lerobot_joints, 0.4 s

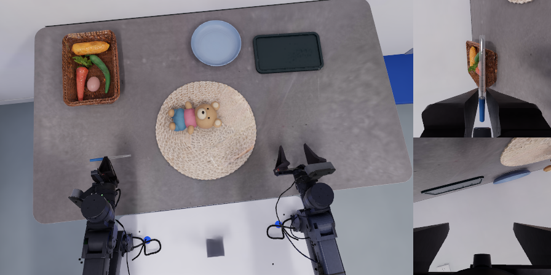R joints 2 4 0 -7 -1 14, 244 -287 128, 97 8 -22, -2 97 25, 88. L joints -6 26 13 -7 -7 -89, 265 306 157, 93 5 -35, -35 3 -93, 7. Camera 134 16 1012, 20 -3 -98, -11 -99 1
{"right_j1.pos": 2.3, "right_j2.pos": 3.9, "right_j3.pos": 0.0, "right_j4.pos": -7.5, "right_j5.pos": -1.1, "right_j6.pos": 13.7, "right_grip.pos": 100, "left_j1.pos": -5.9, "left_j2.pos": 25.7, "left_j3.pos": 12.8, "left_j4.pos": -6.5, "left_j5.pos": -7.4, "left_j6.pos": -89.4, "left_grip.pos": 8}

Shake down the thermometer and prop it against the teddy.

{"right_j1.pos": 2.3, "right_j2.pos": 3.9, "right_j3.pos": 0.0, "right_j4.pos": -7.5, "right_j5.pos": -1.1, "right_j6.pos": 13.7, "right_grip.pos": 100, "left_j1.pos": -6.0, "left_j2.pos": 25.8, "left_j3.pos": 12.5, "left_j4.pos": -6.2, "left_j5.pos": -7.5, "left_j6.pos": -92.2, "left_grip.pos": 0}
